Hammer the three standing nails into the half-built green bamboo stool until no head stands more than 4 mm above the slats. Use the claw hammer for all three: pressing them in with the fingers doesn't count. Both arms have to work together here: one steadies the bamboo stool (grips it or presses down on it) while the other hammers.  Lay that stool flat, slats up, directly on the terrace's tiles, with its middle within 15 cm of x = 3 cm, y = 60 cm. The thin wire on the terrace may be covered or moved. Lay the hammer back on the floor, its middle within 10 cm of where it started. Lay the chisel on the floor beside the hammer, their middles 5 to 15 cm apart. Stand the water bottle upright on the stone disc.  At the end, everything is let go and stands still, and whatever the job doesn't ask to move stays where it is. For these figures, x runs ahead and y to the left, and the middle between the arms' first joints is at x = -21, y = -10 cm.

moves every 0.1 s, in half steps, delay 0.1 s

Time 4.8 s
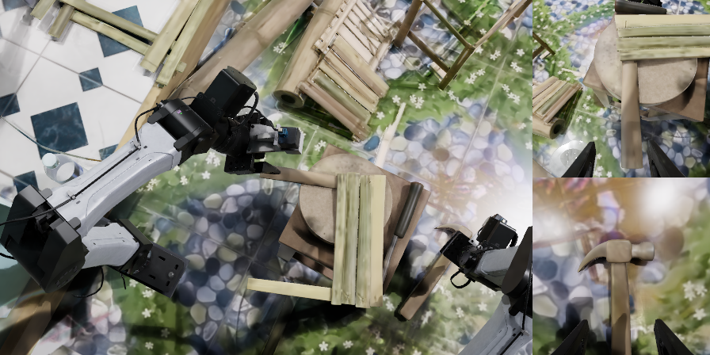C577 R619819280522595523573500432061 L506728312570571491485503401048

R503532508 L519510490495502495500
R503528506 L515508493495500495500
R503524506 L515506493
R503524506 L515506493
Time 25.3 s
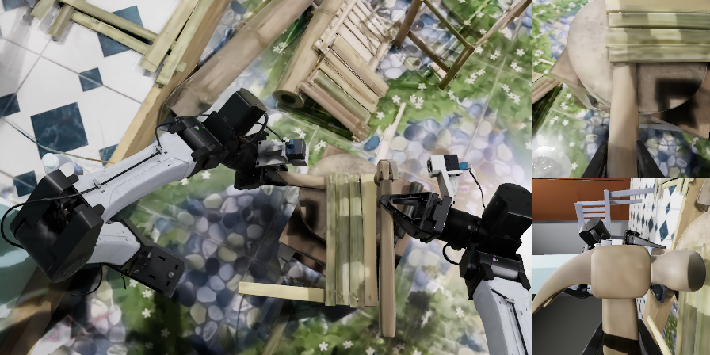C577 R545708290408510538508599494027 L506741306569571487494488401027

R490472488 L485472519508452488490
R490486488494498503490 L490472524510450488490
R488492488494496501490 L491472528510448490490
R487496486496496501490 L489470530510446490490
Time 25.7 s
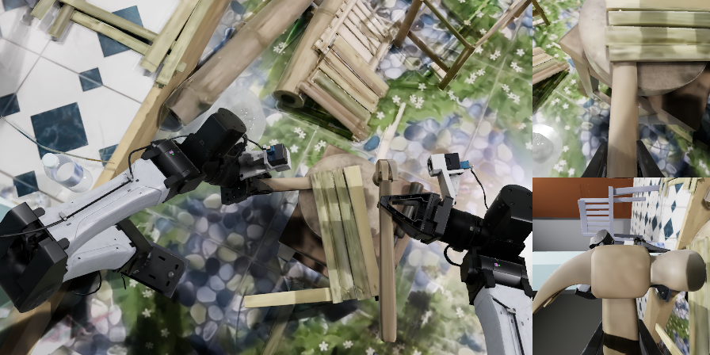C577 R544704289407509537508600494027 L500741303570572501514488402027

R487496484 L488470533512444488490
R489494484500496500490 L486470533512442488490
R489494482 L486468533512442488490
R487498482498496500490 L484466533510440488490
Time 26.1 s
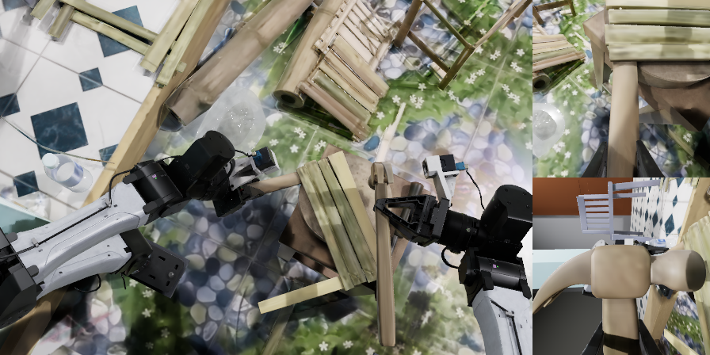C577 R542703287407510535508599493027 L495741303566573518535491407027

R487500482498494500490 L481466532510440486490
R487504482 L481464532510440486490
R489510486 L480466534512444486490
R492514487 L483460542516450485490
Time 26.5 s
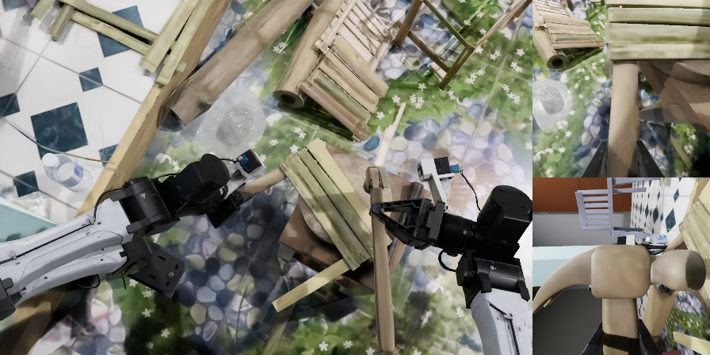C577 R540703286406510532508599492027 L490743301559575530554491416027

R494522489 L483464552518458487490
R496528489 L481466564518464489490
R499530492 L482468570519466490490
R499526494 L480470571521466492490
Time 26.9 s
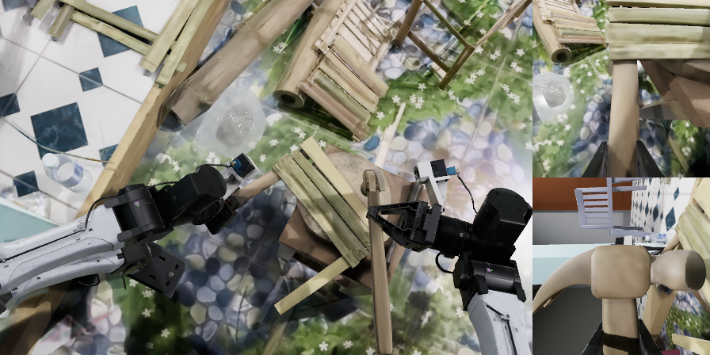C577 R539705285406510532508599493027 L488743300558575532557491418027

R499526496 L480470569521468492490
R499528496498498500490 L482472566521470494490
R499530496 L480474567520470496490
R499532496 L481474564522472496490
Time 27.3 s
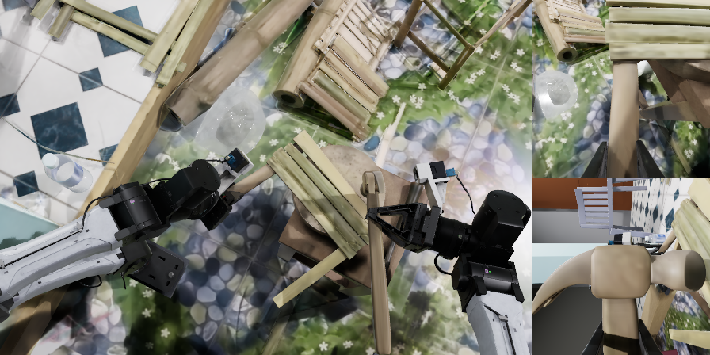C577 R539706284406509532509600496027 L485743302557575534560491420027

R499530496494500501490 L487470561521474494490
R499528496492500501490 L490470559521474494490
R499526494492500501490 L492470556521476494490
R499526496492500501490 L492470556521476494490
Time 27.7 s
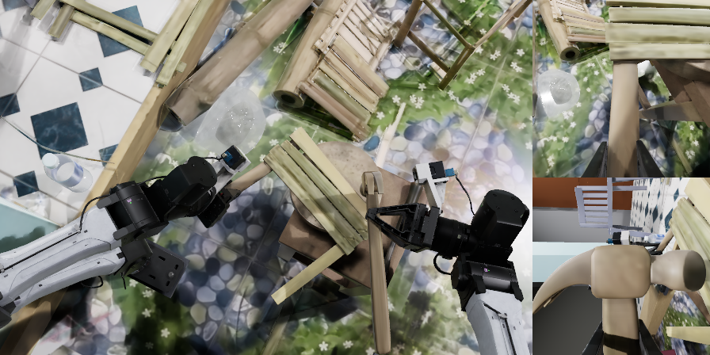C577 R539707284406510532509600496027 L485743303557575534560491421027

R499526496492500501490 L494470556521476494490
R499526496492500501490 L494470556521474494490
R499522496494500501490 L494470554521476494490
R500514498 L495470552521476494490
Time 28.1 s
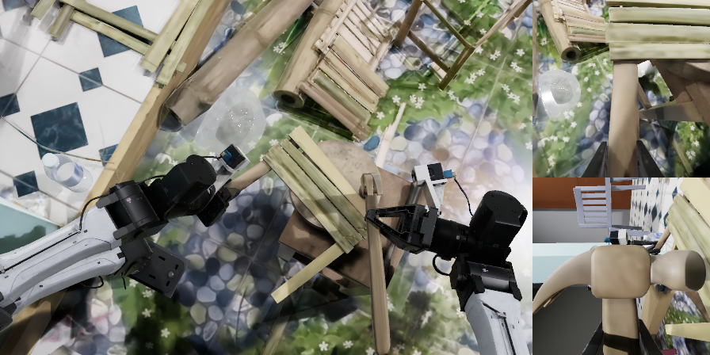C577 R539710284406510531508599493027 L484743304556575535561491421027

L497472549521478494490
L497474547519478494490
L497474547520478496490
L497474547520478496490
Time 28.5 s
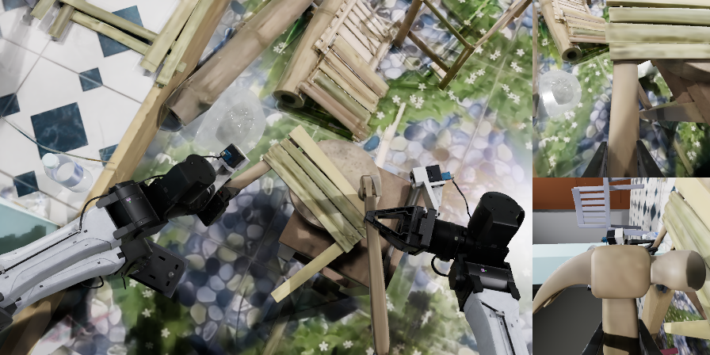C577 R539710284406510532508599493027 L484743304556575535561491421027

L497474547519478494490
L497472547519478494490
L496482533514484497490
L496492521508488501490
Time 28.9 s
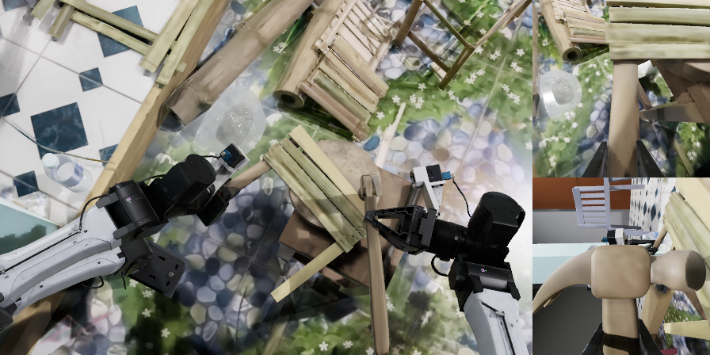C577 R539710284406510532508599493027 L484743304556575536561492421027

L501498506504496499490
L505502493500504500490
L512502486498510498490
L516504479495514497490
L519502472495520495490
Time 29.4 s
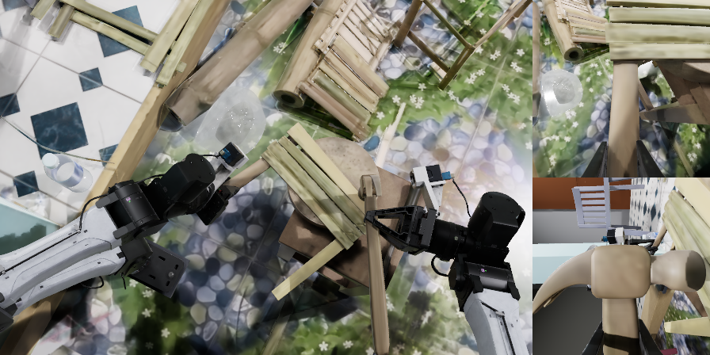C577 R539710284406510532508599493027 L484743304556575536562491422027

L524500467493526493490
L529500460490530492490
L534500455490534490490
L538498450490534492490
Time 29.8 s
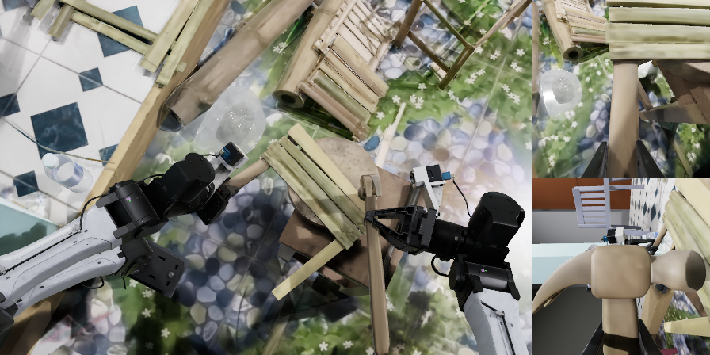C577 R539710284406510532508599493027 L484743305556575536562491422027

L540498444490536492490
L542498441490536492490
L542498439491536494490
L537498446491532494490
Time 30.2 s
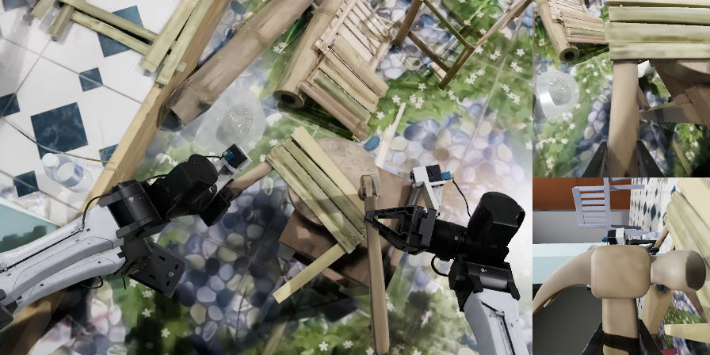C577 R539710284406510532508599493027 L486743303557575534560490420027

L535498447491532494490
L538496442491534494490
L538496440491534494490
L539498436489536494490
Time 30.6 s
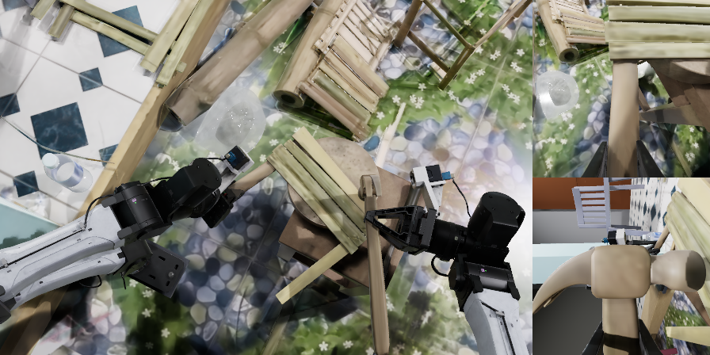C577 R539710284406510532508599493027 L487744303557575535561491421027

L537498438489538494490
L536496441489538494490
L534496441489538494490
L534496441489538494490
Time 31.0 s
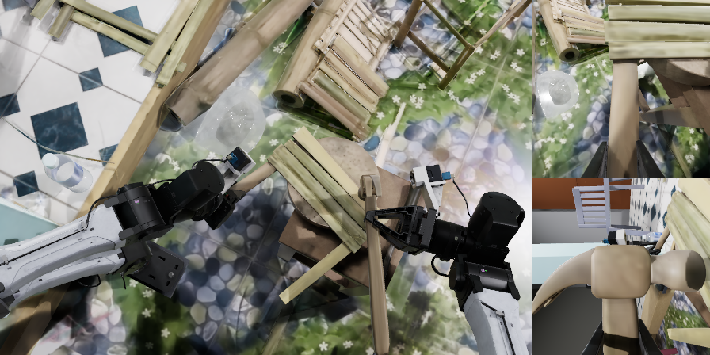C577 R539710284406510532508599493027 L487744303556575536562491422027

L534496441489540494490
L534496441489540494490
L532496441488538492490
L530494442488538492490
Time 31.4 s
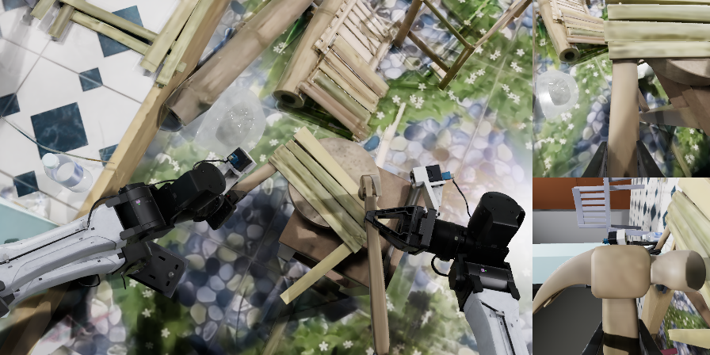C577 R539710284406510532508599493027 L487744302556575536561491422027

L530496442489538494490
L528496444488538492490
L525496449488534492490
L520494456489530494490
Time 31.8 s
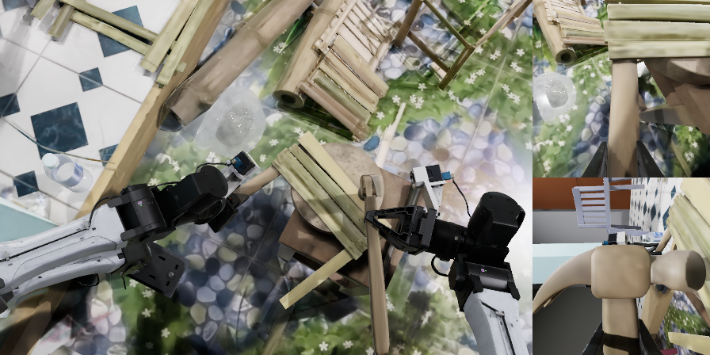C577 R539710284406510532508599493027 L489744300558574533557492418027

L517496460487526494490
L516496465487520494490
L513496469487516494490
L512494475487510494490
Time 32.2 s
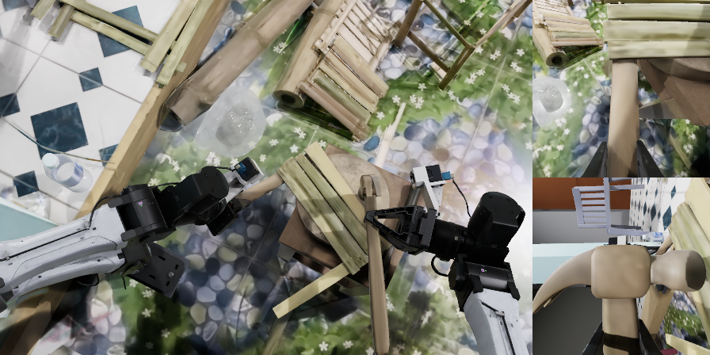C577 R539710284406510532508599493027 L490744298560575528550491414027

L509494480489506494490
L508496486491502494490
L505496493493500495490
L504496497495498497490
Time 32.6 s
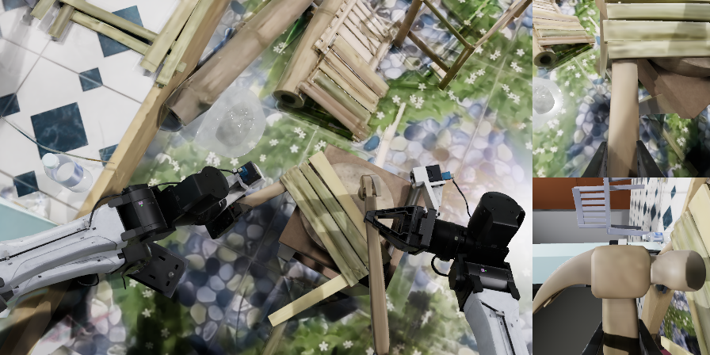C577 R539710284406510532508599493027 L491744295562575522546487412027

L502496502
L503496506
L501496506
L501496506
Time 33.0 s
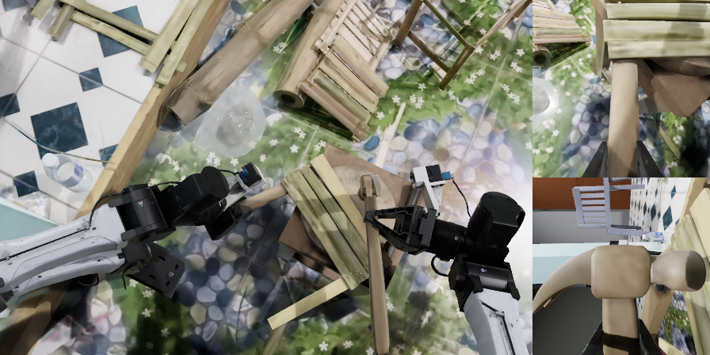C577 R539710284406510532508599493027 L491744294563575520546485412027

L501496508
L501498508
L501498508
L501496508
L500494510507496503490
L501492514511498506490
L499492518516498507490
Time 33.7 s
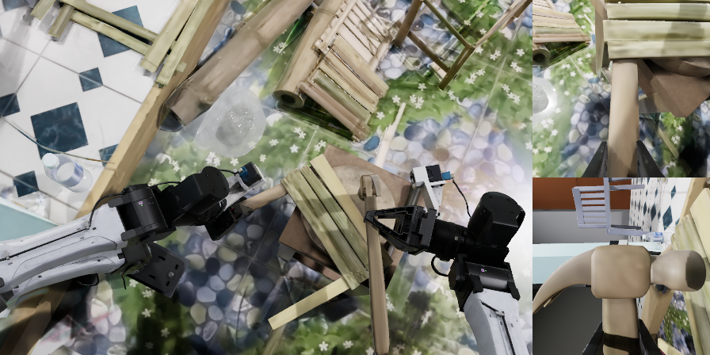C577 R539710284406510532508599493027 L491744294562576520546485413027

L498496523520498509490
L497500527522500508490
L494504532520500509490
L496504535518500507490
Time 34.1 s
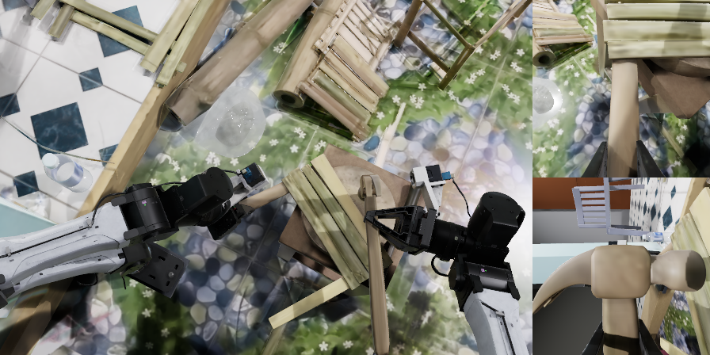C577 R539710284406510532508599493027 L491743295561576523545490411027

L497502539515498505490
L499502541511496504490
L497502541511496504490
L497502539511494504490
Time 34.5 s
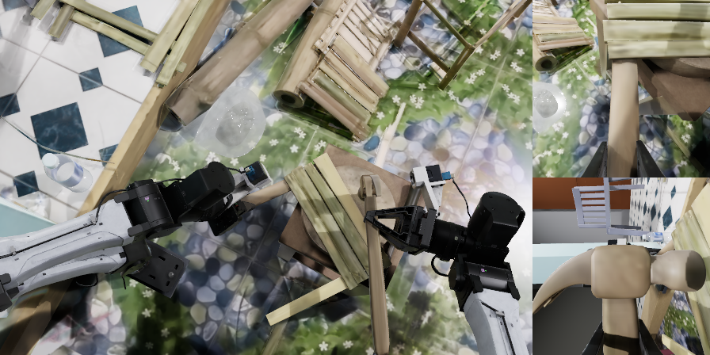C577 R539710284406510532508599493027 L492743297561576521542492410027

L495504540511492504490
L491508540509490504490
L489508539509488506490
L487506539509488506490
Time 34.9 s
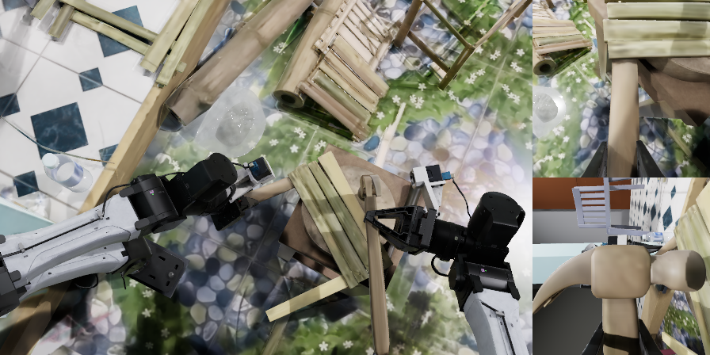C577 R539710284406510532508599493027 L494744299562576520540491409027

L486506537511486506490
L484506535509486506490
L484506533509484506490
L484506533509484506490
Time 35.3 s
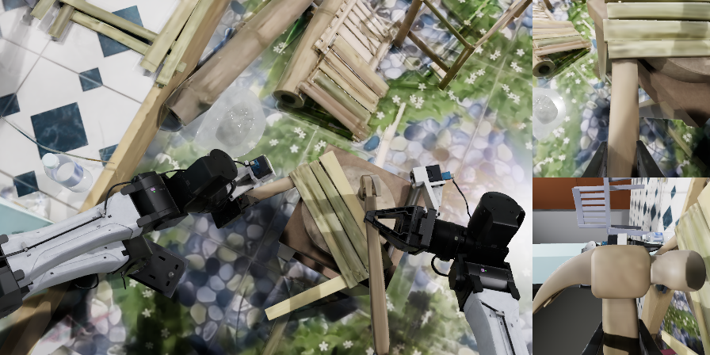C577 R539710284406510532508599493027 L494744299562576519539491408027

L484506533511484506490
L484506533511484506490
L485506531509484506490
L485506529509484506490
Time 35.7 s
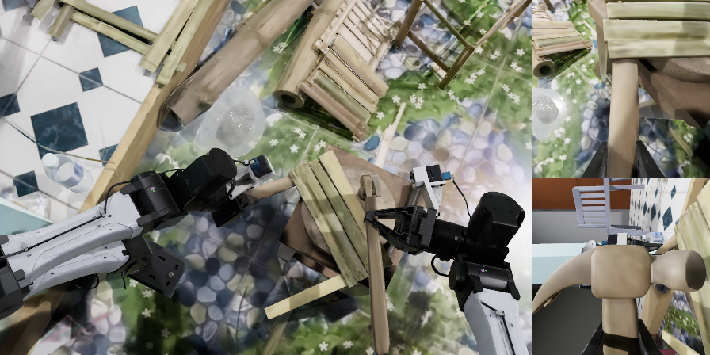C577 R539710284406510532508599493027 L494744300562576520540492409027

L488506525509486506490
L488506521507488507490
L489506518507490507490
L488506514505492505490
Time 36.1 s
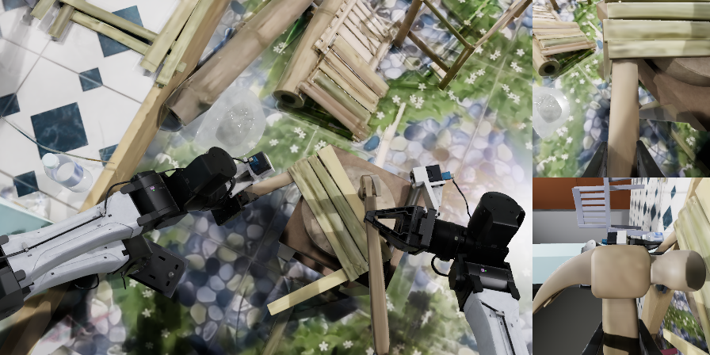C577 R539710284406510532508599493027 L493743302561576523542493410027

L490506512505494505490
L490506512505494505490
L490506510505494505490
L490506510505494505490
L490506510505494505490
L492506510505494505490
L492506510505496505490
L492508510503496506490
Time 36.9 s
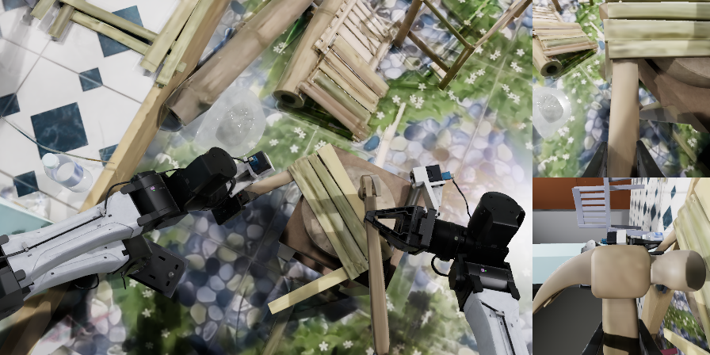C577 R539710284406510532508599493027 L494743302561576523542494410027

L491508508503496506490
L491508506501496504490
L491508506501496504490
L491508506501496504490
L491508506501496504490
L493508516501496504490
L492508522
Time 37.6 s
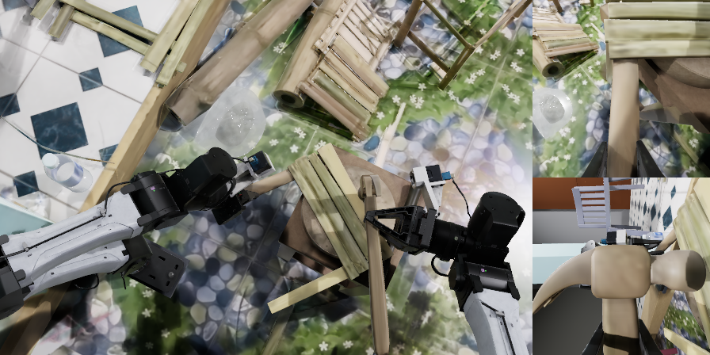C577 R539710284406510532508599493027 L494743302561575524542495409027

L492506524
L496502521
L501500516
L505498515
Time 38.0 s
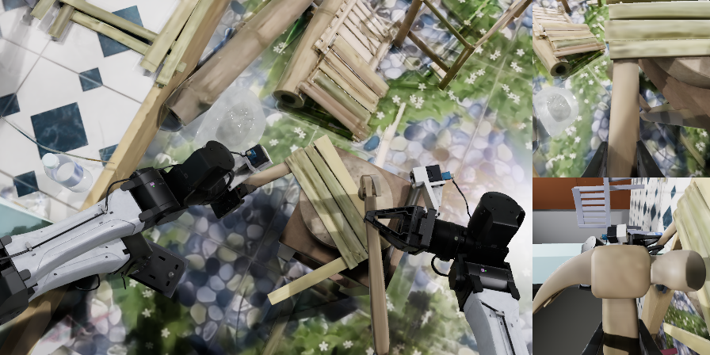C577 R539710284406510532508599493027 L492744306560575528545497411027

L504496509496504499490
L503496508494502499490
L503496506491502498490
L506496501491504498490
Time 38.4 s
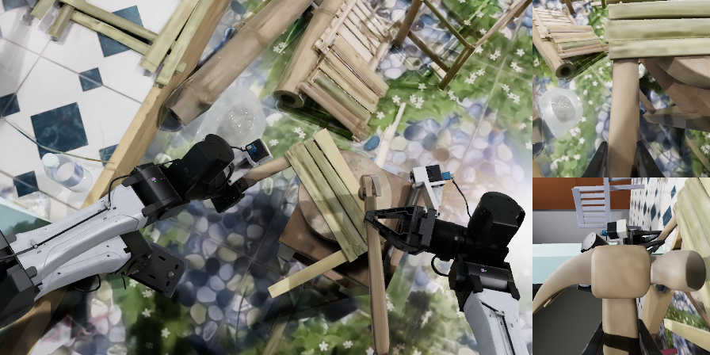C577 R539710284406510532508599493027 L492744309559575529546498411027

L506496497491504498490
L507496493491504498490
L506496491491504498490
L506496491491504498490
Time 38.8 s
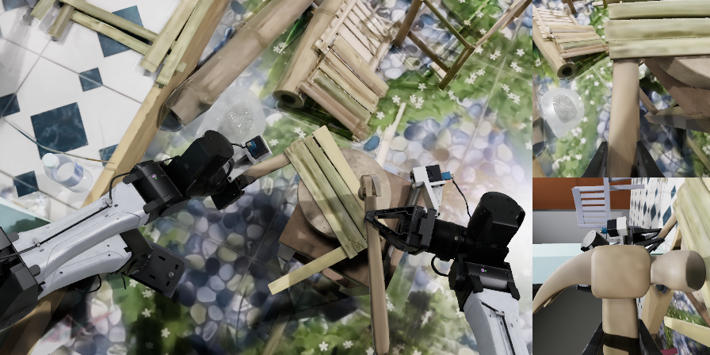C577 R539710284406510531508599493027 L492744310559576529546499411027

L506496491491504498490
L506496491491504498490
L506496491491504498490
L506496491491504498490
L506496491491504498490
L506496491491504498490
L506496491491504498490
R500492500 L509492484491506496490
R500484500 L510490478489506494490
R500472500 L510480478489506494490
R500458502 L510476478487506494490
R501446504 L511464480488504492490
R501438504510500498490 L511454482490504490490
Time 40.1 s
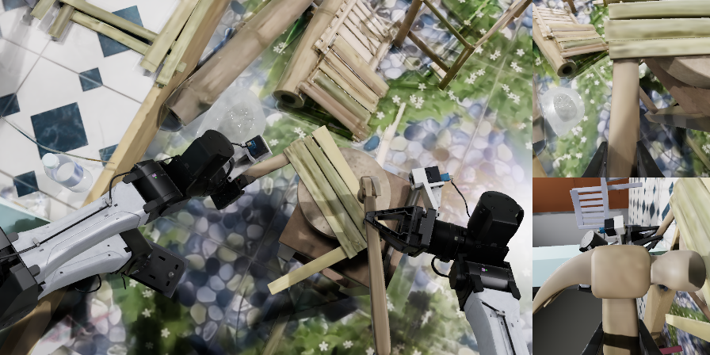C577 R539709284406511531507599488027 L492743310557577529546499411027

R500444500510500498490 L513450483490502488490
R500454500508500499490 L517448485491504485490
R500462500508500499490 L522446488493504483490
R500466500508500499490 L524448487492504481490
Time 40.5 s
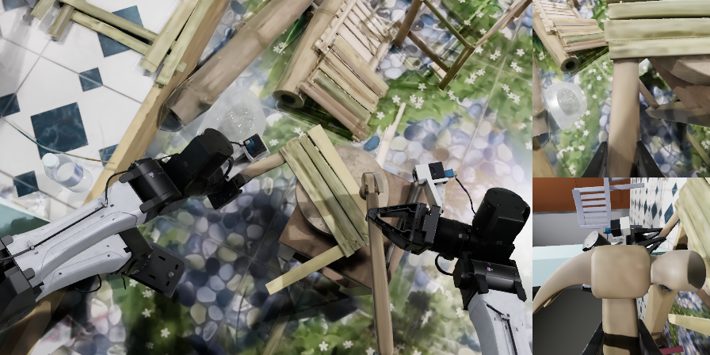C577 R539706284406510531507599489027 L490742310554579529548500412027

R500468500508500499490 L526450487492504481490
R500468500510500498490 L530454486492506479490
R500466500510500498490 L530454486492506479490
R500466502512500498490 L532456486492506479490
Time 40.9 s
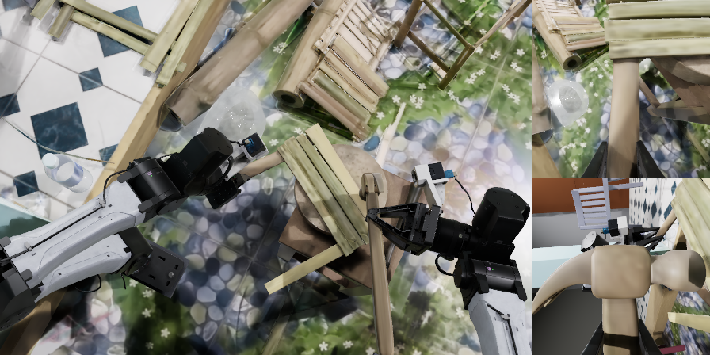C577 R539705284406511531507599488027 L489741310553579530548500412027

R500470502510500498490 L532456486492506479490
R500482500506500499490 L532458488494506477490
R500496500 L534462488494508477490
L535464490496508476490
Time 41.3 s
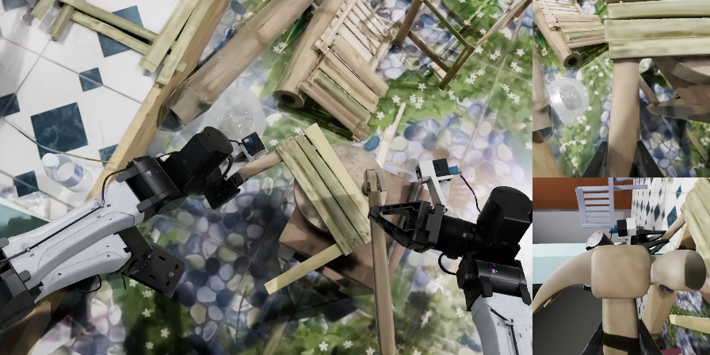C577 R539701284406510532508599493027 L488740310553580530549500413027

L535468490496508478490
L531480482495514483490
L525496471492520489490
L520506466491522496490
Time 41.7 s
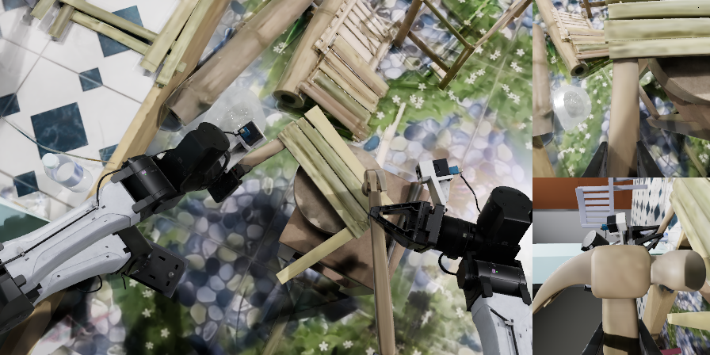C577 R539701284406510532508599493027 L491735313556575535554498416027

L516508467491520496490
L511508474491516498490
L508508478494512499490
L503508485494508501490
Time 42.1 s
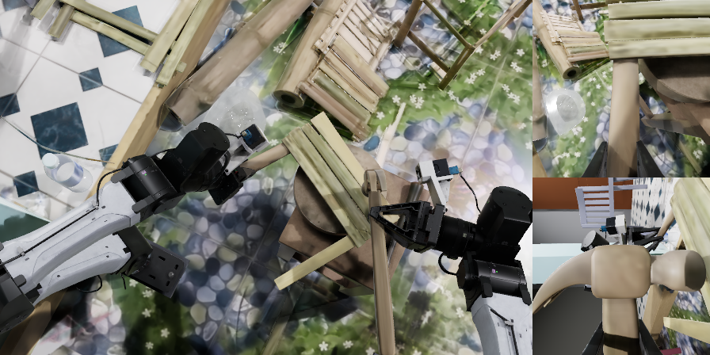C577 R539701284406510532508599493027 L492734310560574530549495413027

L500510490496506503490
L497510496
L496508499
L496506499
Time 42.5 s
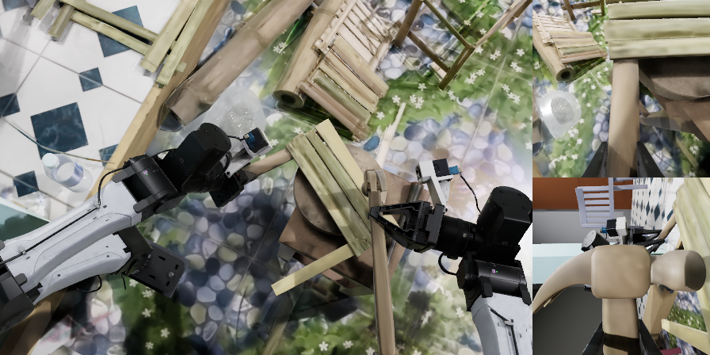C577 R539701284406510532508599493027 L493735309561574527546494412027

L496506499
L496506501
L496506501
L496506501
L496504499
L496504499
R500500500 L494504501500496500490
R500500502 L492502503
R498496502 L489500506500492500490
R499494504 L488494510502488500490
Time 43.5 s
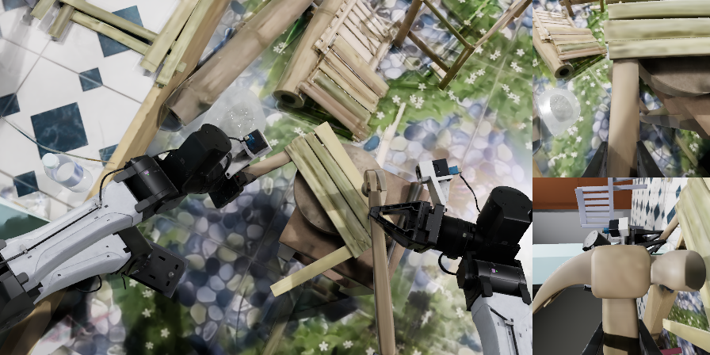C577 R539702284406510531508599492027 L492737309560576526546494412027

R499490506 L481492516502482500490
R499488508 L473494519502478500490
R500486510 L467496522502476500490
R500482510506498499490 L466498525502474500490
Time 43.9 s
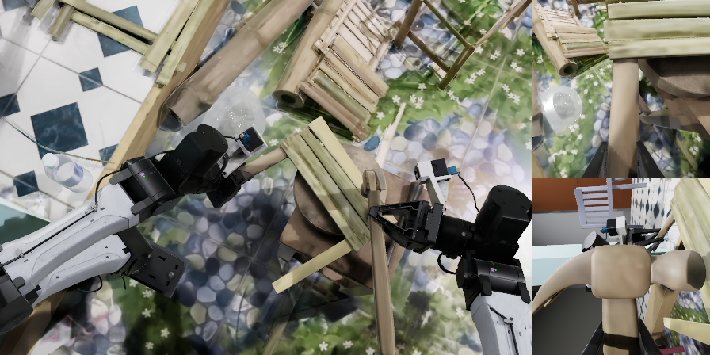C577 R539702284405510531507599490027 L490736310558575531553494415027

R500480510508498499490 L468498524502474502490
R500480510508498499490 L468498524502474502490
R499484506506498499490 L470500524504474501490
R499486506506498499490 L468502524505474503490
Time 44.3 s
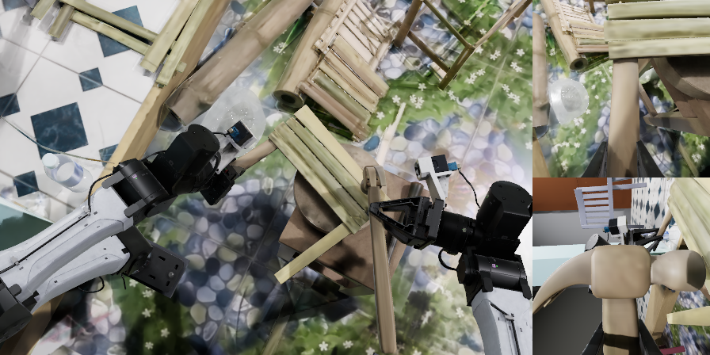C577 R539701285405510531507599490027 L486736313555575537561494421027

R499492506506498499490 L473508521505478505490
R499498504508498499490 L477514520507480507490
R499508504508498499490 L481516518507484507490
R498512502508500499490 L489510516509488504490
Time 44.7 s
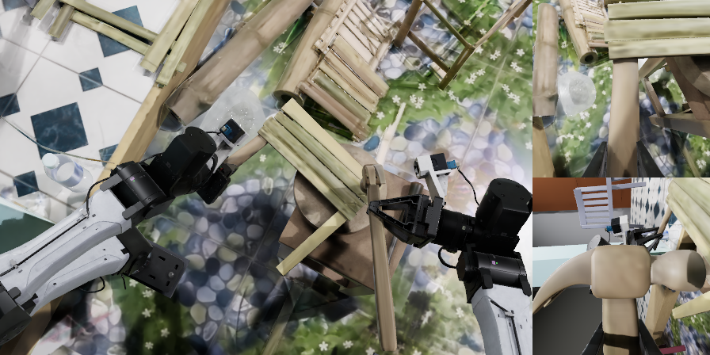C577 R539701286405510530507599489027 L482740314548578541568498426027

R498514502510500498490 L495500519510490500490
R500518500508500499490 L501496518510492498490
R500518500506500499490 L501496516510494498490
R500520500 L501498514508494501490
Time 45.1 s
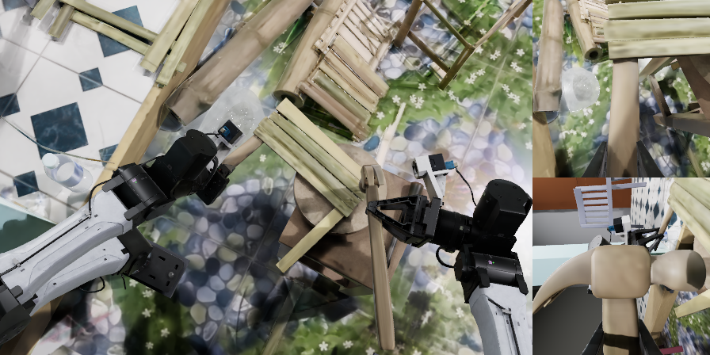C577 R539704286405510530508599491027 L482741315547577543569499427027

R500522500 L500498512508494501490
R500518500 L498498513509494502490
R500510500 L498500513508496501490
R500504500 L496498513506496501490
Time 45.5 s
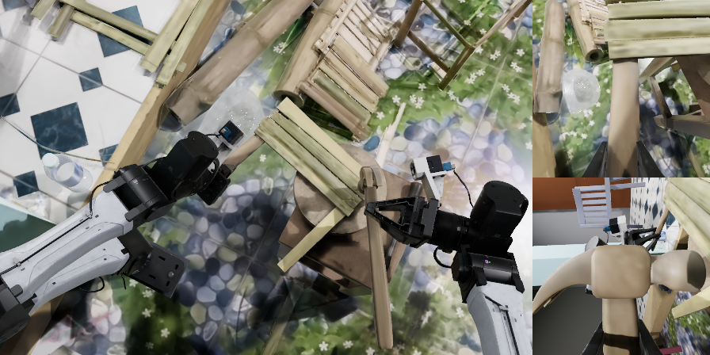C577 R539706286405510530508599491027 L482741315547577544569499428027

L496498511506496501490
L496498511507496503490
L498498509507496503490
L496498511505496503490
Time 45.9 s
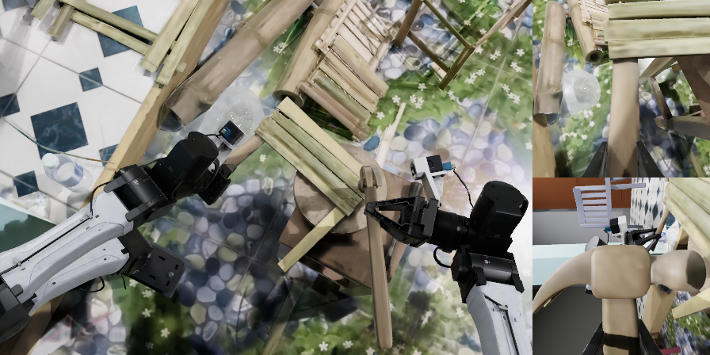C577 R539706286405510530508599492027 L482741315547576545569500428027

L496498509505496503490
L495498507
L495500507
L495500505
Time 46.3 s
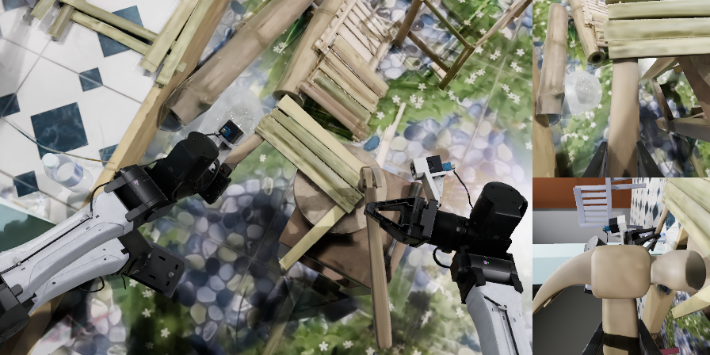C577 R539706286405510530508599493027 L482741316547576546570500428027

L494500503
L496502503
L496502501
L496502501
L496502501
